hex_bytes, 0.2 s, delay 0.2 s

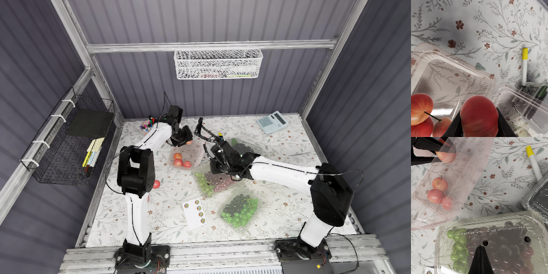R 35 732 459, -34 76 56, 94 20 29, 0. L -96 758 608, 33 87 36, 85 -44 28, 34. Camera 870, -1 77 64, 100 1 0

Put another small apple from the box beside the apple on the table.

800800800800800800FF88038047F8800800800AB3
